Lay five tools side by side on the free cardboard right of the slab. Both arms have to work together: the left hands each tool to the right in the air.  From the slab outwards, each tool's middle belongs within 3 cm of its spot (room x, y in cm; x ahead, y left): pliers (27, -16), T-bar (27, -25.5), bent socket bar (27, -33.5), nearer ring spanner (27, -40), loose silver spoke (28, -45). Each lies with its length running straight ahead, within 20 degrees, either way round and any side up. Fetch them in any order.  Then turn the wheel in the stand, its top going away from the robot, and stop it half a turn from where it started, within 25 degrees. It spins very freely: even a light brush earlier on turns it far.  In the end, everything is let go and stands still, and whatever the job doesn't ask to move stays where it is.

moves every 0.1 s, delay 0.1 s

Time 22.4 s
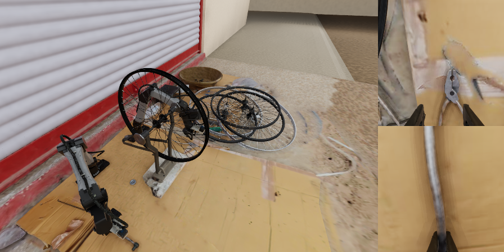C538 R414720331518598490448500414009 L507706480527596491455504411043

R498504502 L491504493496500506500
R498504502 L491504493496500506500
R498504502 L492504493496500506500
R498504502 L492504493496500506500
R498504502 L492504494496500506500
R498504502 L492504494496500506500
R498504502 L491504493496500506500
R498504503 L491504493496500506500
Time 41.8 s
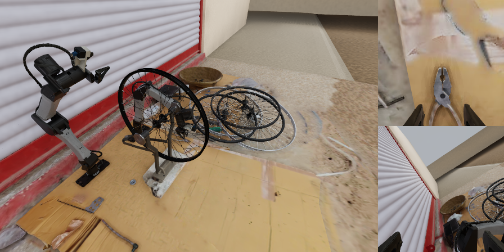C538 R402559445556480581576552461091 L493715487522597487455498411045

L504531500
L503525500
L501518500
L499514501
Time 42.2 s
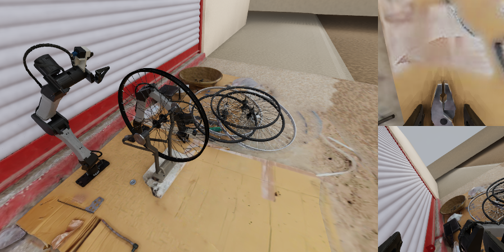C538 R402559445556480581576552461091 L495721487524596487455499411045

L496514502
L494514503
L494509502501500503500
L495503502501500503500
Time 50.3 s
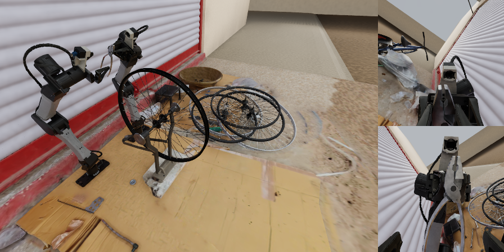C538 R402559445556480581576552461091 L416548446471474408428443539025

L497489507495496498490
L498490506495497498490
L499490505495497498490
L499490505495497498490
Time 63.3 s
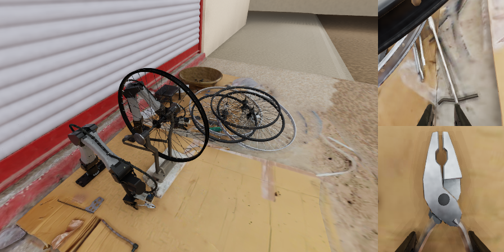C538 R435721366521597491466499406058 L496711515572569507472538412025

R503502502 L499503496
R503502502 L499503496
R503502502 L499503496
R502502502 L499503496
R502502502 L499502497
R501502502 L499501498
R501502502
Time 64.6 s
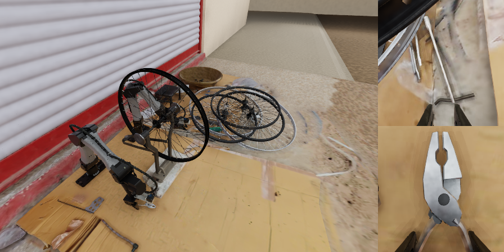C538 R436721366522597492466500406058 L495712514571570505470537412025

R499502502
R499502502
R499502502 L504503500499502500500
R499502502 L509507500497503500500
R499502502 L515511500494504499500
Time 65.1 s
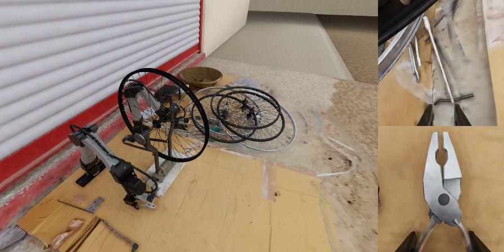C538 R436721366522597492466500406058 L495714513571571503468536412025

R499502502 L521510501493505498500
R499502502 L525507501493505496500
R499502501 L526504500494505494500
R499502502500500500516 L521505499496504494500
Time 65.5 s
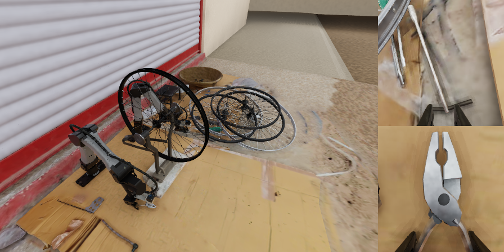C538 R436721366522597492466500406058 L498721513568573495464528411025

R499502502500500500516 L515507500498503494500
R499502501500500500515 L513505501499501494500
R496502503 L511505502499500495500
R495502503 L508506503500500496500
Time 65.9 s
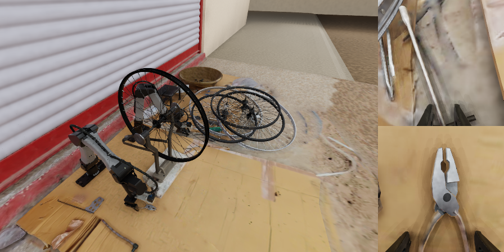C538 R437721366523597492466500406073 L501724512570571492463527411025

R495502503 L505508503
R494502503 L502507503
R494502503 L499506503
R494502503 L496506503498499502500
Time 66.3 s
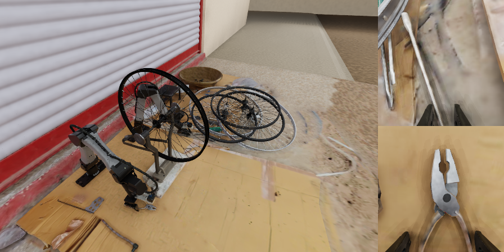C538 R437721366523597492466500406073 L503725512573568492463529412024

R494502503 L494506503497499504500
R494502503 L492507503495500506492
R494502503 L490507503494500507492
R494502503 L489507503494500508492
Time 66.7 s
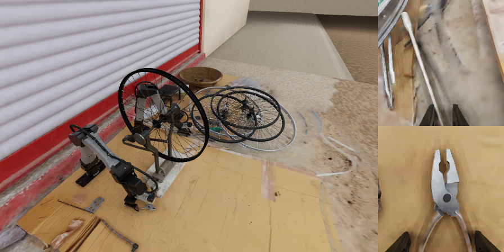C538 R437721366523597492466500406073 L502725513573568490463526411017

R494502503 L488507500493500509500
R494502503 L487507499493500510500
R495502503 L485507498492500511500
R495502503 L485507498491500511500
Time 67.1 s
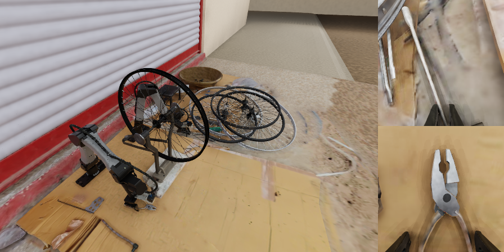C538 R437721366524597491466500406073 L501725513570570486461521410014

R495502503 L484507498491500511500
R495502503 L484507498491500511500
R495502503 L483507498491500512500
R495502503 L483507498491499512500
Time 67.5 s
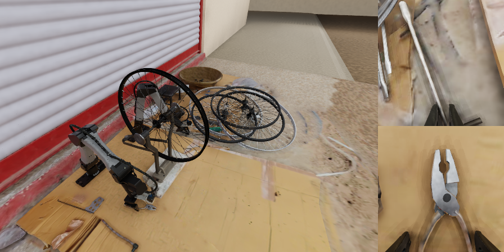C538 R437721366524597491466500406073 L500725513567572481459514410014

R495502503 L483507498491499512500
R496501502 L483507498491499512500
R496501502 L483507499491499511500
R496501502 L484507499493499510500
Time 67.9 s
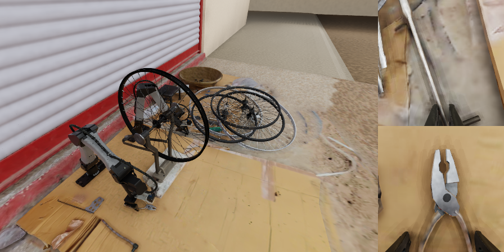C538 R437721366524597491466500406073 L498725513563574476458506409014

R496501502 L486507498495499509500
R496501502 L488504499497499508500
R497501503 L489502499497499507500
R497501503 L489502499497499507487
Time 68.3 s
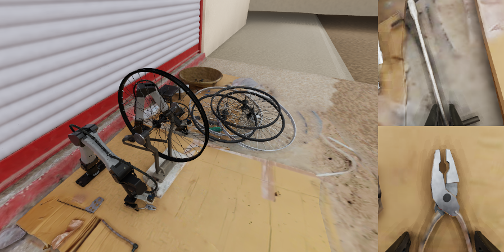C538 R437721366524597491466500406073 L497725513561575474458503409014

R497501503 L490502500498499506487
R497501503 L491503500498499506494
R497501503 L492503501499498505500
R497501502 L492503501499498505500
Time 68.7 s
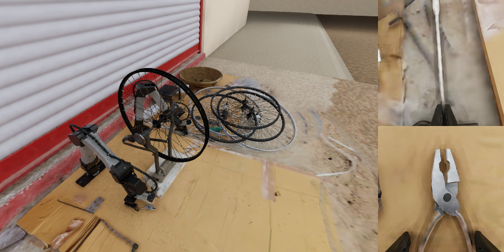C538 R437721366524597492466500406073 L496725513560575474458502409006

R497501502 L492503501499498505500
R498496501 L491496502499498505496
R498490501 L490489503499498505496
R499478500 L488477506499499505496
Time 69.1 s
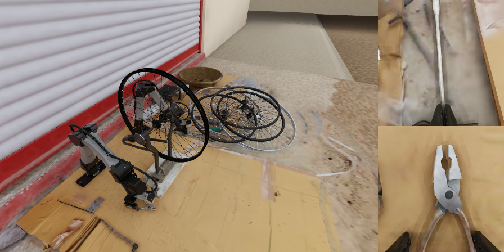C538 R436721367522597492466500406073 L495725512559576473458501409006

R501466498 L488466510499500503496
R506454494499500497500 L477459512499504500496
R513444490497501494500 L467456510499510498496
R517445488495501491500 L457463504498514498496
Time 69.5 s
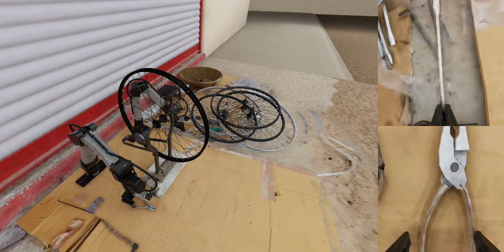C538 R431716369513599497466502406073 L488715517557578474459500409005

R516452488495501491500 L451473498497517499496
R514466489495500491500 L456484492496517500496
R515473489495500491500 L462489489496515500496
R517476488495500490500 L477492488496512499496
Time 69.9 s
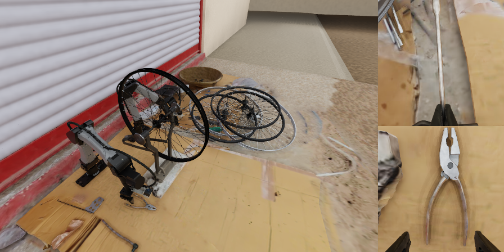C538 R431710370512599498466502406073 L475708520554578468450499414005

R519476486494501489500 L488493489496509499496
R520476486494501489500 L499494493498505498496
R521476485494501489500 L505495496499503498496
R521476485494500488500 L507494498
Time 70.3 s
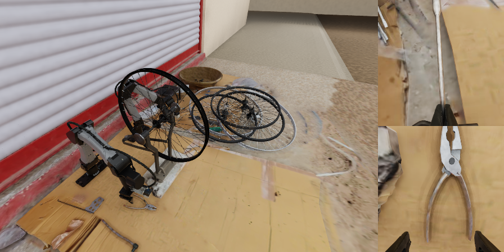C538 R430710370511599498466502406073 L472708518551579465445498416005

R522476485493500488500 L507494499
R522476485493501488500 L507494500
R522476485493501488500 L507494500
R522476484493501488500 L507494500
R522476484493500488500 L507493500
R522476484493500488500 L507493500
R522476484493501488500 L507493500500501497496
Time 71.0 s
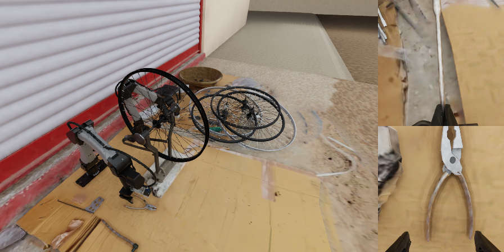C538 R430710370511599498466502406073 L472709518550579465445497416005

R522476484493501488500 L507493500500501497496
R522476484493501488500 L507493500500501497496
R522476484493501488500 L507493500500501497496
R522476484493501488500 L507493500500501497496
R520478485494501489500 L506493500
R515484488495500491500 L505495500
R508493492498500495500 L503497500
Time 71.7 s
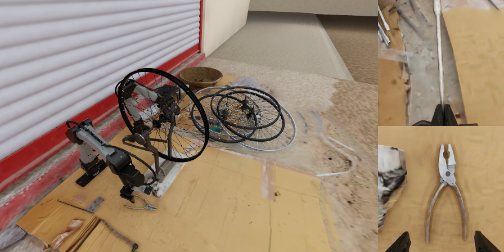C538 R435704367519598493467500406073 L473707518551578465445499417005

R504498495 L502498499
R503500497 L502498499
R503500497 L502498499
R503500497 L502498499
R503500497 L502498499
R503500497 L502498499
R503500497 L502499500
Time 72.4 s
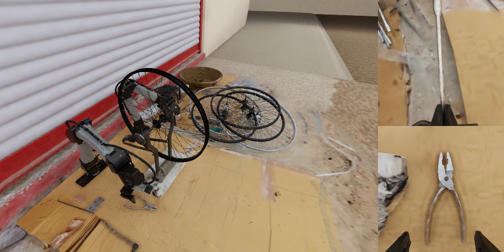C538 R435704367520598493467500406073 L473707518552578465445499417005

R503500497 L501499500
R502500498
R502500499
hold
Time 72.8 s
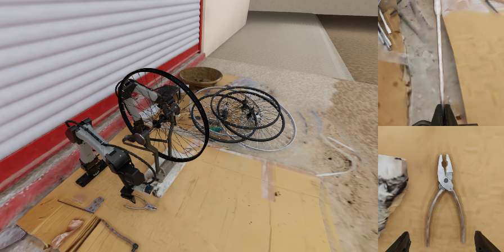C538 R436704367521597493467500406073 L473707518552578464445498417005

hold
L501493495498500498496
L503486490496500497496
R501492500501500497500 L506470480491501494496
R500484501501501494500 L509455472487501491496
R499466502503502487500 L509439463481501490496
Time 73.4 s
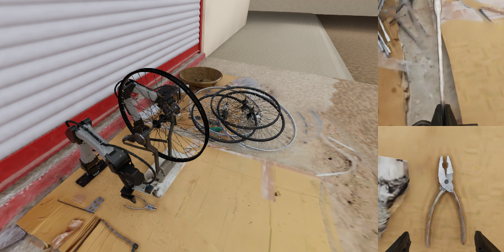C538 R436703367523597494466502406073 L476701514555573459443498418005

R498449504505502482500 L508430457477502490496
R496434507507503476500 L504425455474502492496
R493428511509504473500 L502424455473503494496
R492424515511504471496 L498423457473503496496
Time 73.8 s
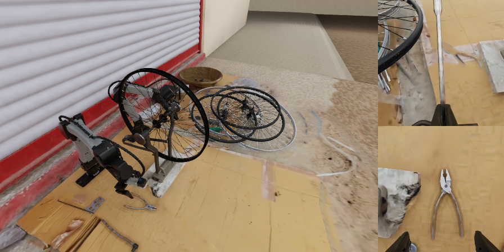C538 R435684366545589494465512407073 L480678501562554444438490422005

R492422518513504470500 L495422459473504498496
R492421521514502469500 L490421462475504499496
R492420524514501469500 L487420464476504499496
R492420529514499469500 L483420467477505499496
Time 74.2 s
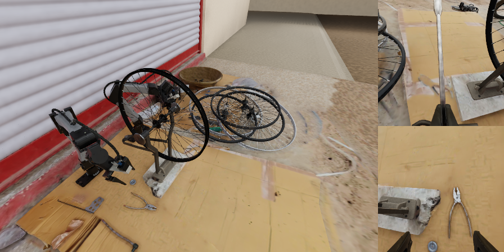C538 R432658369571570497467530410070 L479653489561536429433476430005

R493418533514498469500 L480420469478505499496
R495417537513495470495 L477419472480506498496
R496416538512493470495 L474418473482506497496
R497417541511491471500 L469418475483506496496
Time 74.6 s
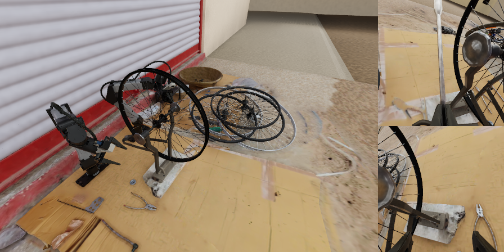C538 R429632378589545504481546413066 L473628479556519419427465441005

R496419544510489472500 L466419477484506496496
R496421548510486474500 L462422479484507496496
R496421551509484476500 L460424481485507496496
R496423555509482477495 L456427482485508496496
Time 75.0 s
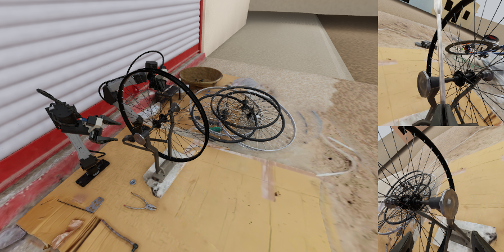C538 R426608392597519516504554416066 L461604471547503412419461456005

R494424555508481478495 L453428483485509496496
R490426555509480479500 L449430485485510496496
R488425555509480479500 L448431486485511496496
R484426554509479480500 L446433487484514497496
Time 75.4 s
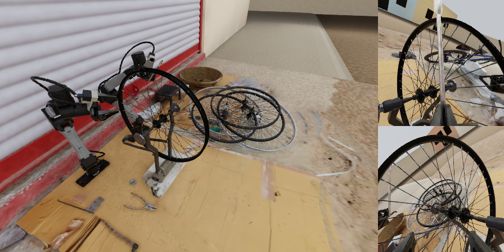C538 R424586410593496537533555423061 L444582464532490406412460475005

R480426553510479479500 L445434488484517498496
R476426548511479479495 L449439488485520500496
R475427545512478479495 L451443488485522501496
R476433535512480480500 L464453486488524504496
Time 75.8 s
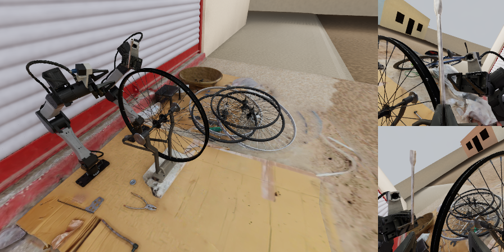C538 R415563429577474558563548439057 L421563459504477403407465505005

R476438528512482481500 L474461484489525506496
R485454515512488487500 L485470483492522507496
R490465508511491490500 L489476482493520508496
R497479501509495495500 L492481487494514506496
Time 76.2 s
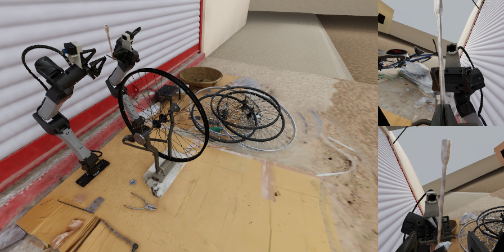C538 R406547438559458569580538455057 L412554452475472407414462535005

R504489497508498498500 L494484491494509505496
R507497495506500501500 L498488498495503504496
R509501495504501503500 L499488503494499503496
R509502494504501503500 L502490503495496503496
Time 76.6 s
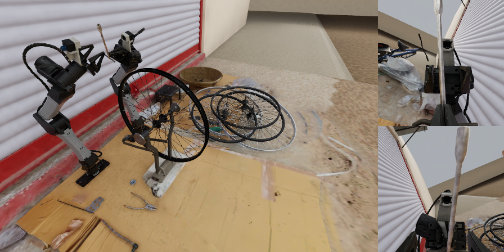C538 R406545439556455569582537457057 L411553449465471411420459544005

R509502494504501503500 L505493502496496503496
R509502495504501503500 L506493502496495504496
R509502495504501503500 L507494501496495504496
R509502495504501503500 L507494501496496504496
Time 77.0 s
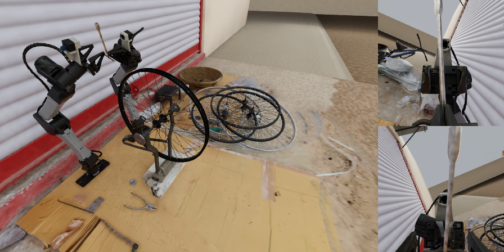C538 R406545439556455569582537457057 L410552449465471411420460545005

R509502495504501503500 L507494501496495504496
R509503495504501503500 L507494501496495504496
R509502495504501503500 L507494500496495504496
R510502495504501503500 L508494501496495504496
R510503495504501503500 L508494501496495504496
R510503494504501503500 L508494501496495504496
R511503494504501504500 L507494500496496504496
R510503494504501503500 L507494500496496504496
R510503495504501503500 L507494501496496504496
R510503495504501503500 L507494501496495504496
R510503495504501504500 L507494500496495504496
R511503494504501504500 L507495500497495504496
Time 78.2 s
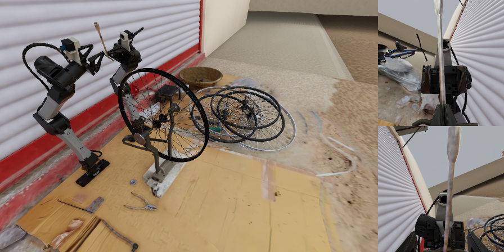C538 R406545439556455569582537457057 L410552449464471411420460545005

R511503494504501504500 L508495500497495505496
R511503495504501504500 L508494501496495504496
R510503495504501504500 L508494501496495504496
R512502497505501504500 L508494501496495504496
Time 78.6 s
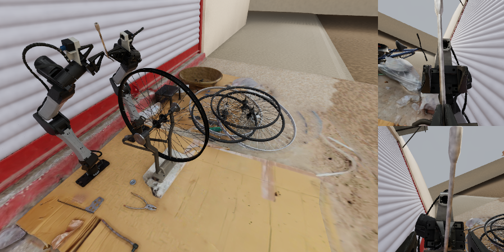C538 R406545439556455569582537457057 L410552449465471411420460545005

R513501499505502504500 L507494500496495504496
R517498505507503503500 L507494500496496504496
R521495508508504503500 L507494500496495504496
R530494509507506504500 L508494501496495504496
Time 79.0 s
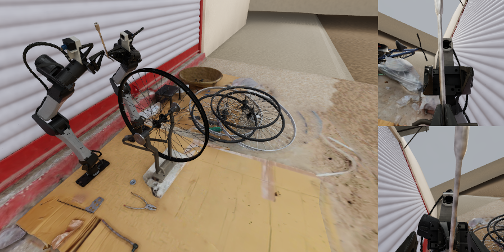C538 R404543443553452570584537461057 L410552449465471411420460545005

R537495507506508505500 L508494501496495504496
R539498504504508506500 L508494501496495504496
R543504502504508508500 L507494500496495504496
R537508498503508508500 L507494501496496504496
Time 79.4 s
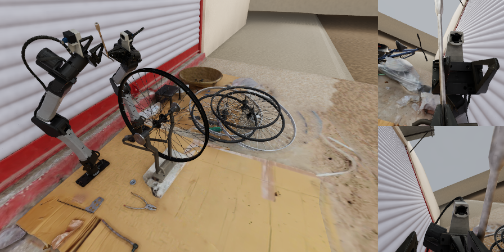C538 R405537447552449568585535461057 L410552449466470411420459544005

R535512496503507509500 L506495501497496503496
R533514495502506509460 L505496501497496502496
R532514495503505509460 L503496501497497502496
R528512496503504508463 L503496501497497502496
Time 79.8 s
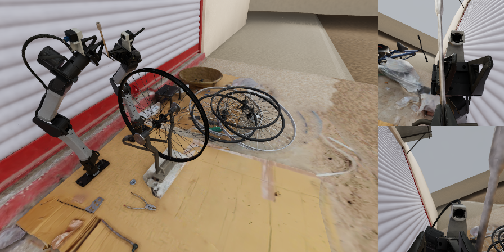C538 R409538447555450567583537459018 L411552449466470411420458544005

R524510497502503507483 L504496501497496502496
R518508497502503505495 L505496501497496502496
R516506497502503504500 L505496501497496502496
R515506498502503504500 L506496501497496502496
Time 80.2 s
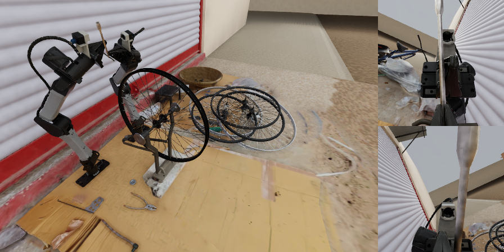C538 R412540447557451566582540459000 L411552449466470411420459544005

R515506497502503504500 L505496501497496502496
R515506497502503504500 L505496501497496502496
R515506497502503504500 L504496501497497502496
R515506497502503504500 L505496501497497502496
R515506497502503504500 L505496501497497502496
R515506497502503504500 L504496501497497502496
R515506497502503504500 L504496500497497502496
R515506497502502504500 L504496500497497501496
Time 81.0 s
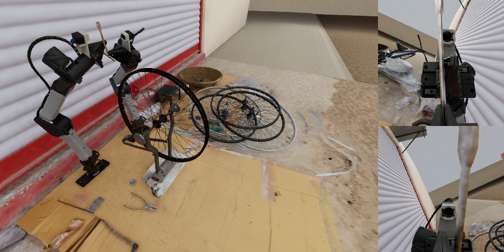C538 R412540447557451566582540458000 L411552449466470411421458544005

R515506498502502504500 L505496501497497501496
R514506498502502504500 L505496501497496501496
R513506499501501504500 L503496501497497501496
R513506499501501504500 L503496501497497501496
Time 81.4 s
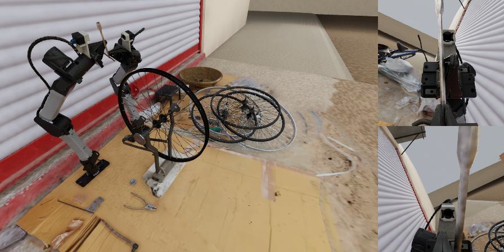C538 R412539447558451565581540458000 L411552449466470411421458544005

R513506499501501503500 L503496501497497501496
R513506499501501503500 L503496501497496501496
R513507499501501503500 L503496501497497501496
R512506499501501503500 L504496502496496501496
R511506500500500503500 L503495502496496500496
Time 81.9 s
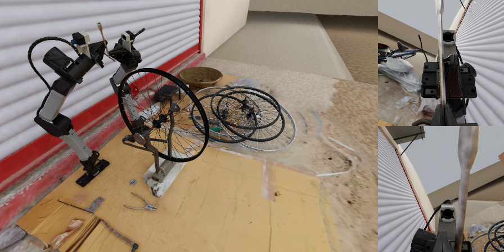C538 R413540447559451564581541457000 L411552449467470410421457544005

R511506500500500503500 L502495502496497500496
R510506500500500503500 L502495503496497500496
R510506500500500503500 L502495503496496500496
R510506500500500503500 L502495503496497500496
R510506500500500503500 L501495503496497500496
R510506500500500503500 L502495503496497500496
R510506500500500503500 L501495503496497500496
R509505500 L501495502496497500496
R507504501 L500494503496497500496
R505503501 L501494503496497500496
R503503500 L502494503496496500496
R503502500 L501494503496497500496
R503503500 L501494503496497500496
R504503500 L501494503496497499496
R503502500 L501494503496497499496
R504503500 L501494503496497499496
R503502500 L500494503496497499496
R503502500 L500494503496497499496
R503502500 L500494503496497499496
R502502500 L501494503496497499496
R502502500 L501494503496497500496
R500504498 L500494503496497499496
R497507495 L500494503496497499496
R494512490 L500494503496497499496
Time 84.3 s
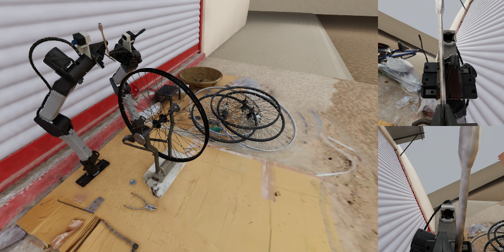C538 R414540446559450564581541457000 L412552448468470410421456543005

R492515486500499503500 L500494504496497499496
R490513487 L499494504496497498496
R488509491500497501500 L498494504496497498496
R488503498500496500500 L498494504496498498496
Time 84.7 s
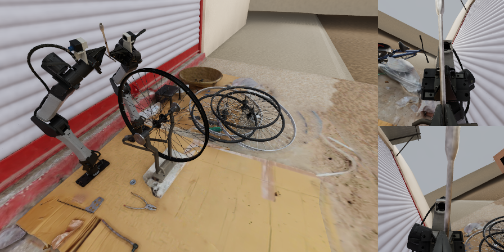C538 R413546440563453561577544454000 L412552449468470410421457543005

R484496503499495497500 L500495503497498499496
R481491506499495495540 L503496501497498500496
R479490506498496494540 L504498499498498502496
R480491506498496494540 L504499499499498502496
